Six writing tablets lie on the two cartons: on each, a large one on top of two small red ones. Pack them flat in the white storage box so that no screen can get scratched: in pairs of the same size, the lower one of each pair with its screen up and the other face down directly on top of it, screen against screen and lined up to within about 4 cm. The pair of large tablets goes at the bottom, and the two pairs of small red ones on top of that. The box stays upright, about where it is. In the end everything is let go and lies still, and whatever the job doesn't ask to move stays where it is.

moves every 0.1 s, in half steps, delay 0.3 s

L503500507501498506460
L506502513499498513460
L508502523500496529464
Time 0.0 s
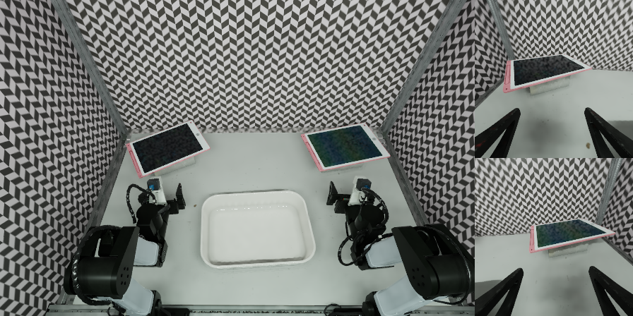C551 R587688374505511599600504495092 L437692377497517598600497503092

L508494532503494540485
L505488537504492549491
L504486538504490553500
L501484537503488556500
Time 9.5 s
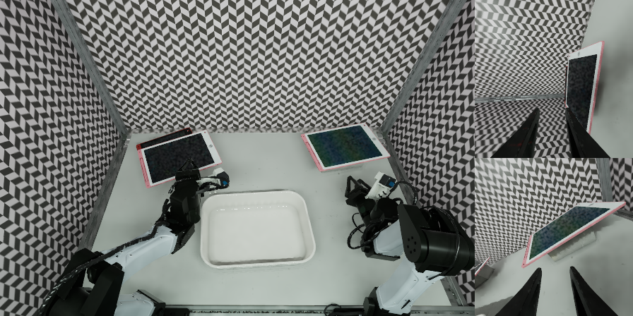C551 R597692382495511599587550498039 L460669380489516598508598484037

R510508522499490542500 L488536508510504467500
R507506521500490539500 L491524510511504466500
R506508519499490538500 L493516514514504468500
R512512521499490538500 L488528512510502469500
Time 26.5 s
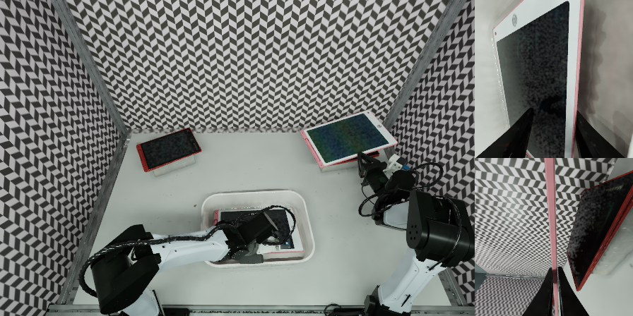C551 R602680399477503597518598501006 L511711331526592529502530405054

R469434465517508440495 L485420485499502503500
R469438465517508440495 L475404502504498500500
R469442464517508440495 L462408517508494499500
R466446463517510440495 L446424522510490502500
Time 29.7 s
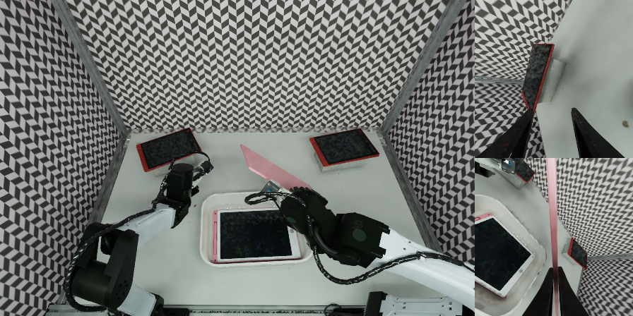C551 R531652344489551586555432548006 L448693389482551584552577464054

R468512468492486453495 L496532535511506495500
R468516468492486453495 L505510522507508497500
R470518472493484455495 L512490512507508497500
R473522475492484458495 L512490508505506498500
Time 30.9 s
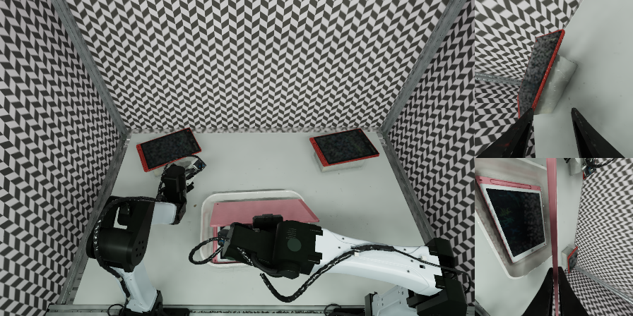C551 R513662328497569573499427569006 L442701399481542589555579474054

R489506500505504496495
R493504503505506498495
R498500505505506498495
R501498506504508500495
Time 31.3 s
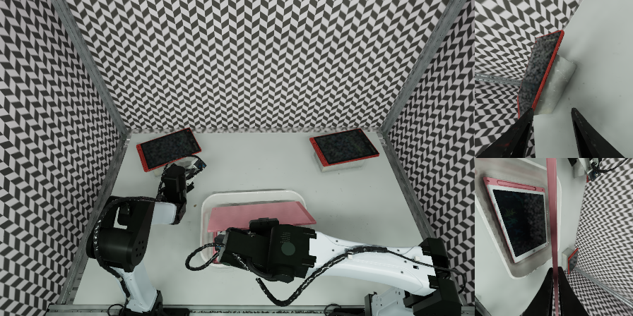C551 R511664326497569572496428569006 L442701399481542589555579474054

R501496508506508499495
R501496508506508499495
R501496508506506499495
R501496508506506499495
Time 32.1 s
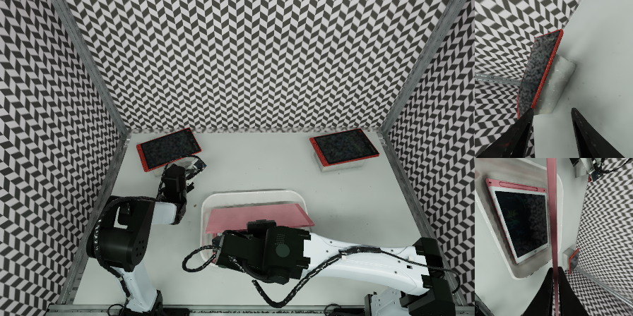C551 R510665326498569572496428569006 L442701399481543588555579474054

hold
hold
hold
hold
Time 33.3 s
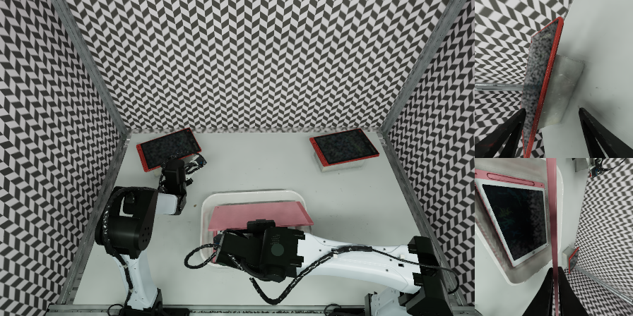C551 R512671330502568574496426568006 L438703409477542588541586470075

R477566521491492509495 L496526500488510527500
R482542513492494506495 L499528487488508516500
R488520503494494505495 L507526471487506510500
R491512500494494505495 L514526459487508506500
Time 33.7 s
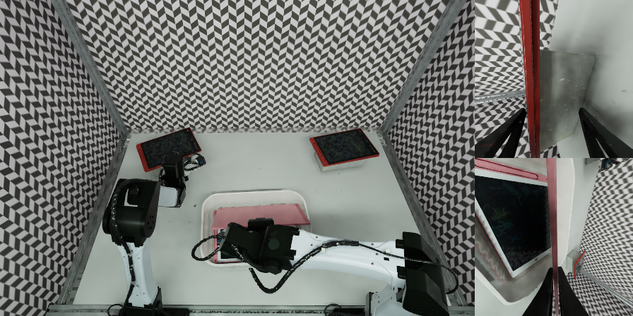C551 R512683336502570572497428570006 L435706415474541588522591464075

R493514499494496505495 L520526445486508504500
R495514498493496503495 L521526438484508503500
R497512499495496502495 L525522438483508501500
R499508498 L524520441483508501500
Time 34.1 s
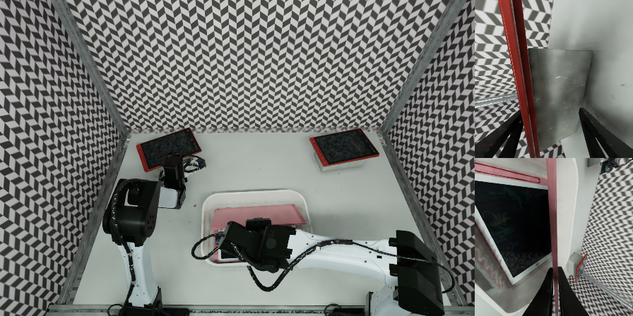C551 R510685337500570571497429570006 L435706413474540588517592464076

R500506496 L517500451489506500500
R502504495 L512484462496504500500
R504504494 L506478473
R504504494 L503468483504502498500
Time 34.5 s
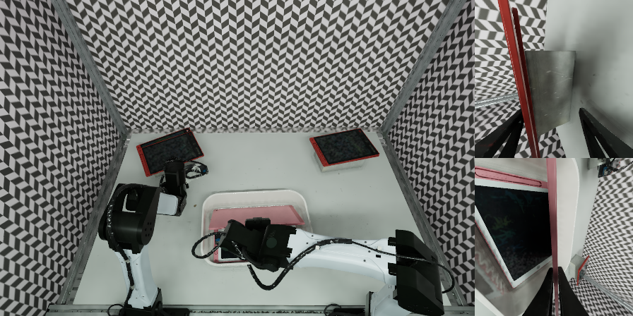C551 R509686337498571570498429571006 L438706407476542588515591461076

R502504495 L502462490505502498500
R502502495 L502460490507502497500
R502502495 L503462492507502497500
R502502495 L500468496521500504500
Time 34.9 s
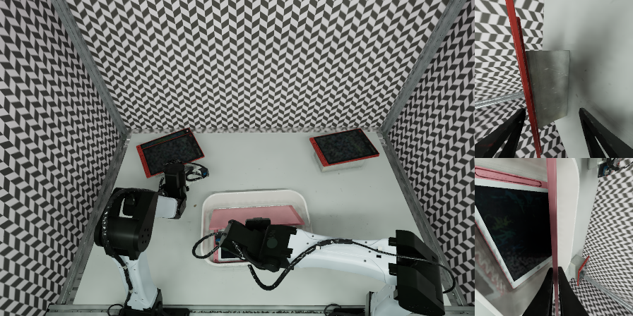C551 R510686337498571571498429571006 L439705404477543587514590459076

R502502495 L500474500534496511500
R503502497 L500478504548494518500
R504502498 L496480511554492522500
R504502498 L491470510556490523500
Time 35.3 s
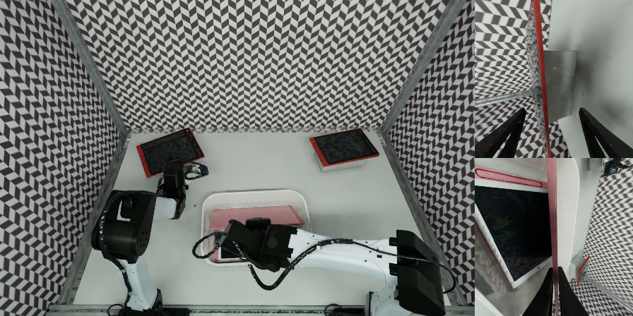C551 R509686337497571570498430571006 L439701404477537590513593465076

R504502498 L487448510562490521500
L489436505551492512500
L493436503538494507500
L496438502527496501500
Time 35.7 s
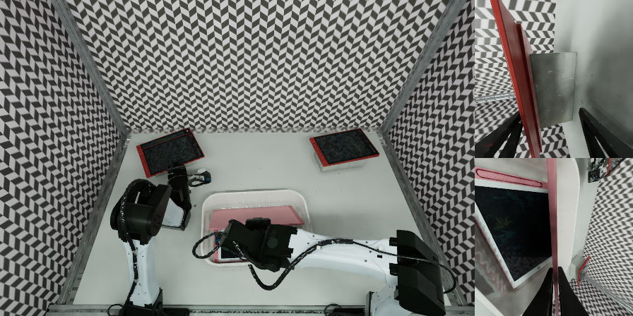C551 R509686337497571570498430571006 L439707405472521594503598480076

L498452501520498500500
L500470500513498499500
L500476500509498500500
L500482500506498499500
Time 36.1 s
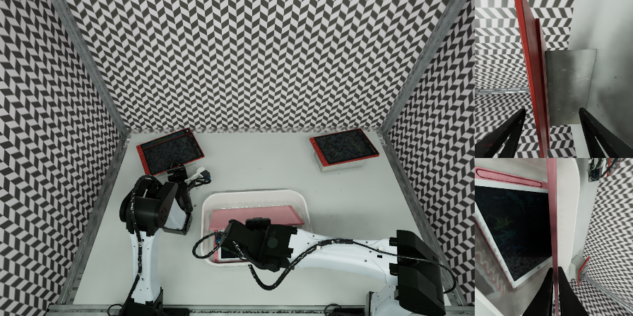C551 R509686337497571570498430571006 L438702406470505595499600494076

L500488500
L498492501
L500494500
L500496500
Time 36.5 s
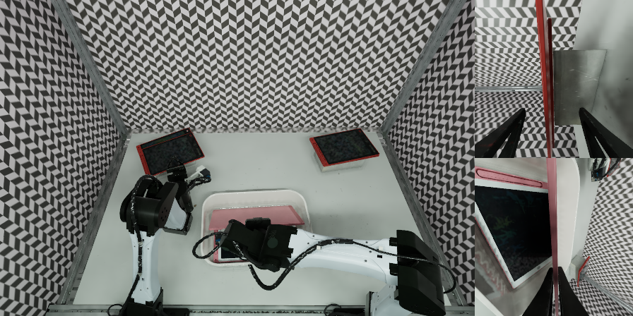C551 R509686337497571570498430571006 L438700406469502595499600498076

L500496500
L500496500
R500508511497500499540 L500496500500502500460
R498516525497500499540 L500496500500502500460
R496522526494502501537 L500496500500500500460
R491524524490506507510 L500496500500500500463
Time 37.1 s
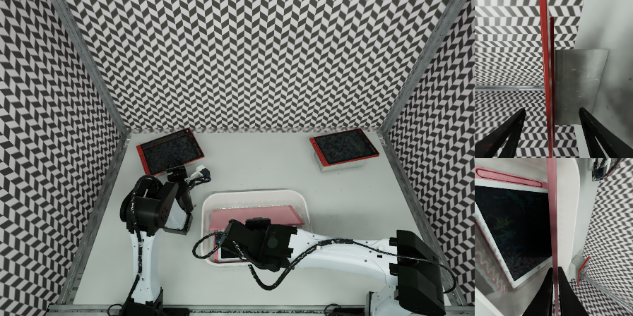C551 R510687337497572569496431572011 L438699406469501595499600498068

R484536509488506508506 L500498500500500500471
R482542499485506506500 L500500500500500500493
R482552493486506508500
R483560490484508509500
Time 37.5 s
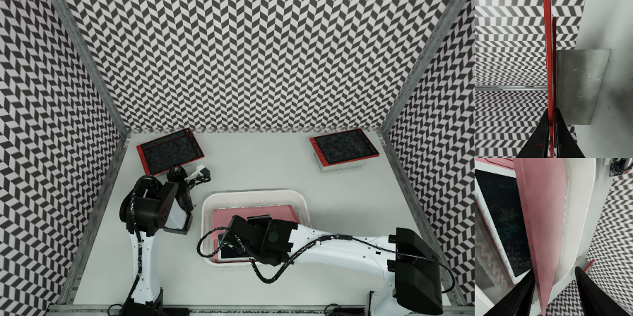C551 R512690337499578563492437577053 L438699406469501595499600499006

R484566489480510509500 L500496500
R481568491476512511500 L499492498
R481562491467512510500 L502480495
R481554491461512511500 L505468491
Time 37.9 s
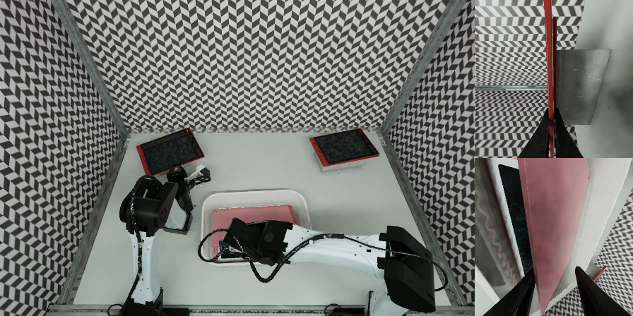C551 R512698333500585553489447584054 L438699406469501595499600499005

R481544491456512509500 L511456484
R477530493454512510500 L517450479
R476518491455508507500 L522454475
R477506488457506506500 L524460470
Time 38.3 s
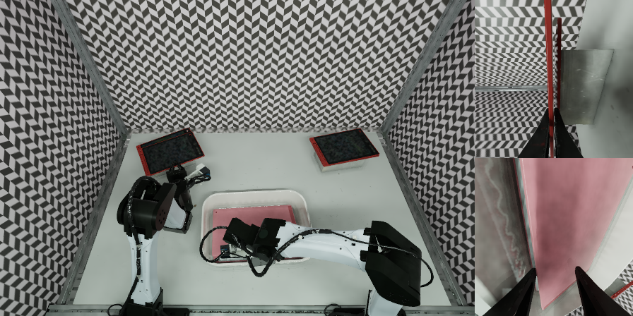C551 R513707330502593536490465593054 L438696406469502595499600498005

R481472491478504505500 L525468467497500499496
R484446494500504504500 L524472465
R501432508509508505500 L526476464495502498496
R514418522511512506500 L526478464495502498496
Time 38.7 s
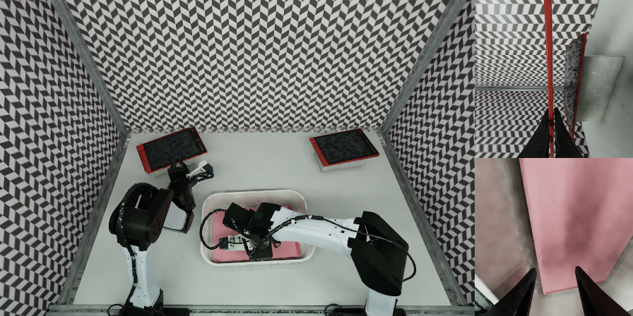C551 R512708329502599515494485599054 L443688402470500596499600500005

R525416537518528512500 L529482463492504497496
R532422547524540514500 L529484463490504493496
R541438552526552515500 L531488462488506492496
R546448554528556514500 L531492462486506493496
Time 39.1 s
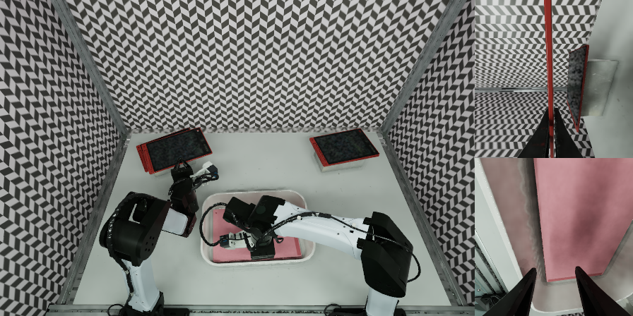C551 R513700328502599512495488599054 L448682397473502596499600498005

R551460556527560516500 L531498462484506494496
R554464557528560518500 L531504462482506493496
R552466562529560522500 L533506461480506494496
R549466566531560526500 L532508459480506494496
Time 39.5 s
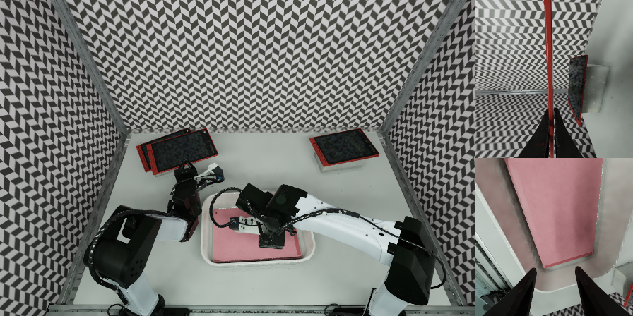C551 R520690333499598521514479597054 L454677392477506597501600494005

R546468569533560529500 L532510459480506494496
R545468572533558531500 L531510462481506496496
R543470573532558534500 L531510462481504496496
R542470575532556534500 L534506463482504495496
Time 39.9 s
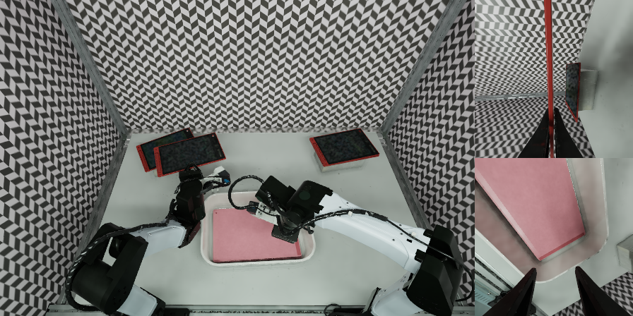C551 R532686338500596529538473588054 L460674385483513598504599487005

R540472576533556536500 L535500465484504494496
R541472578534554537500 L534492468486502493496
R543472577535554539500 L534488468486502493496
R544470579535554539500 L534488468486502493496
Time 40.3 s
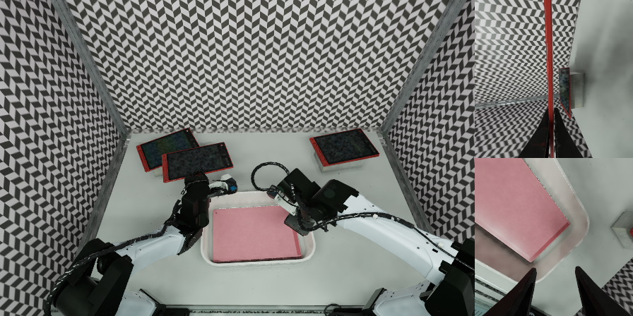C551 R542684344499593537561472574054 L466675378488523597504597478005

R539470579534552542500 L534490468486502493496
R538470580535550544500 L531492467486502493496
R540474581534548546500 L533492466487502495496
R540472581536548547500 L533492466487500495496
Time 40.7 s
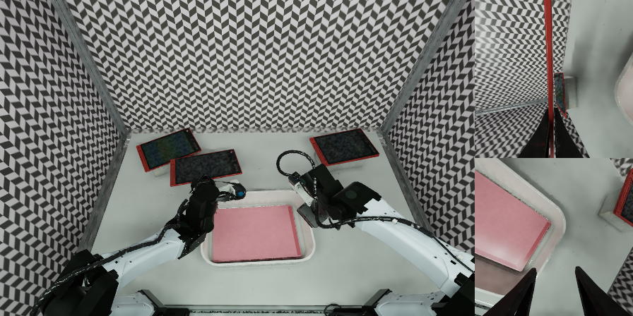C551 R553683351498589546580474554054 L473673373494530595504595470005

R541470582537546549500 L533492466487500495496
R539468583537544549500 L531492467487500495496
R541468582538542551500 L528492465487500495496
R542466584538542551500 L528492465487500495496
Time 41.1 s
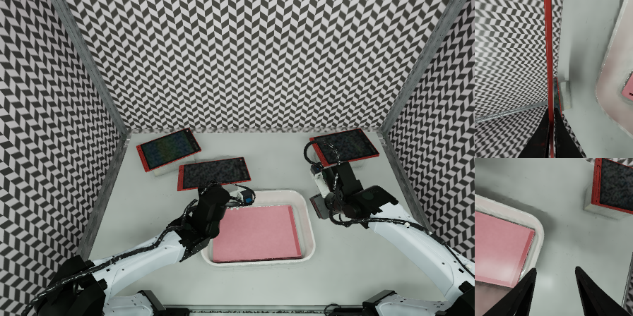C551 R564683357496584554593484532054 L480673366499537593504593463005

R544468583538540551500 L530492465487500495496
R542466584538540551500 L530492465488500497496
R544468585539538553500 L531494467486498498496
R546474584536538552500 L531498467487498499496
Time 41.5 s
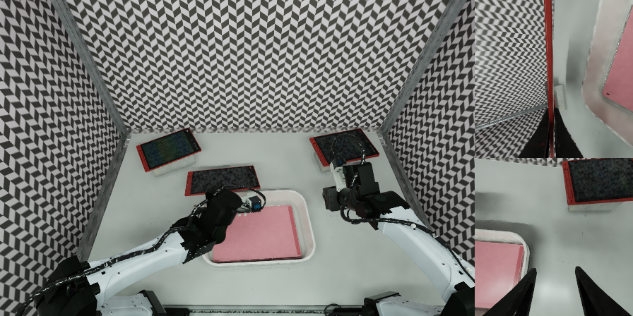C551 R573685364494579561599500511054 L486672360504544590503590456005

R548480584536536552500 L531504467487498499496
R548482584534536553500 L531512467486498502496
R547482582537534554500 L531516467485498505496
R550480583537534554500 L532512468485498505496
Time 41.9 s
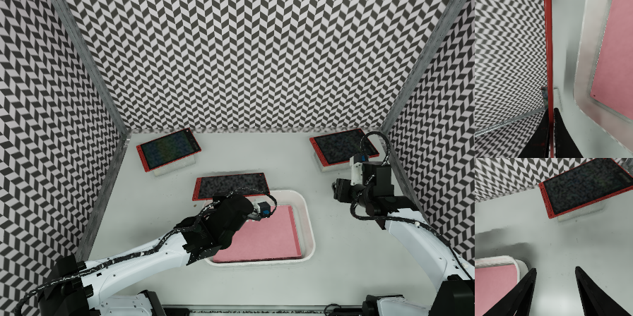C551 R582686371491571570598520493054 L493670354509549586504587450005

R549482581537532554500 L532512468486496504496
R551482580537530554500 L532514468488496503496
R550486578537530554500 L532518468491494504496
R551488576536530552500 L532518468494492505496
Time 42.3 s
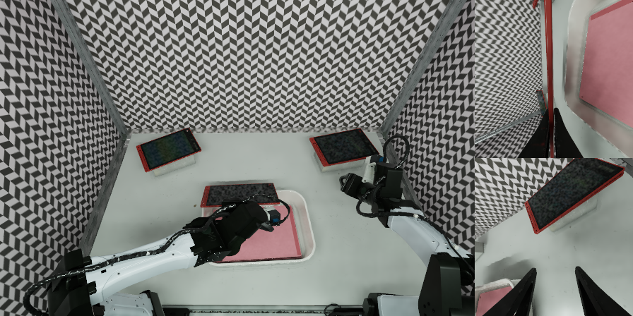C551 R591690378488564576588542478054 L499671347512556582501583444005

R548492573531528550500 L529516472495492504496
R543490568528526544500 L523514479500490504496
R536486561524522540500 L515512485502490504496
R529478555524518529500 L511510491504490505496
